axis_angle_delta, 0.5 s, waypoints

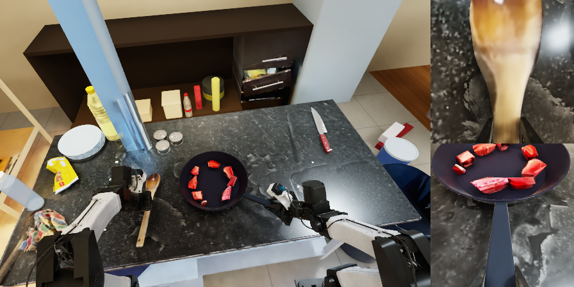R 276 -156 67, 47 70 -55, 83 -56 -1, 25. L 309 298 60, 35 -19 -92, -3 -98 19, 26. Camera -94 34 867, 65 0 -76, -4 -100 -3

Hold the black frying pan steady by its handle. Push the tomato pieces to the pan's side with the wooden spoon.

right position: 0.0 0.0 0.0; gripper: 0.0
left position: 3.0 3.8 -4.7; rotation: 0.76 -0.58 -0.29 15.2; gripper: 0.0
